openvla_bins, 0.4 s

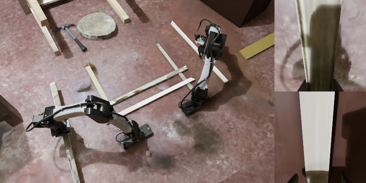R 486 -270 1618, 0 49 87, 86 -44 24, 55. L -409 237 1251, 0 50 87, 93 -32 18, 32. Camera 1292, 0 -50 -87

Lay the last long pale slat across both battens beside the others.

128 130 131 128 128 128 155 154 101 138 128 142 152 0
